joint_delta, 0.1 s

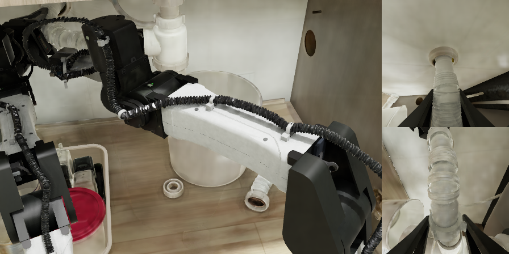R joints 40 108 103 -7 43 -79, 491 91 403, 99 -6 -16, 16 -4 99, 57. L joints 15 149 141 21 42 -109, 696 247 367, 88 -45 18, -8 23 97, 40. Camera -162 88 772, 74 -13 -65, -17 -98 0

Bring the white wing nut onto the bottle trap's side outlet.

R499501518476526499459 L500498496500507497460
